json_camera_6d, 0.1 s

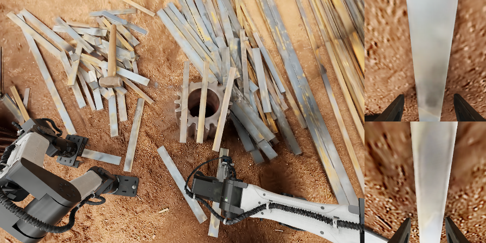R 130 246 662, 5 30 95, 98 17 -10, 46. L -389 126 735, 7 31 95, 22 -93 28, 65. Camera 727, -6 -30 -95
{"right": {"position": [0.130, 0.246, 0.662], "rotation": [0.196, -0.938, 0.285, 0.980, 0.174, -0.101], "gripper": 0.046}, "left": {"position": [-0.389, 0.126, 0.735], "rotation": [-0.973, -0.191, 0.131, 0.221, -0.933, 0.284], "gripper": 0.065}}

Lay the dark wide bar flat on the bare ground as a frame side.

{"right": {"position": [0.130, 0.246, 0.663], "rotation": [0.197, -0.936, 0.293, 0.979, 0.173, -0.105], "gripper": 0.000}, "left": {"position": [-0.391, 0.125, 0.738], "rotation": [-0.973, -0.194, 0.123, 0.221, -0.935, 0.278], "gripper": 0.064}}
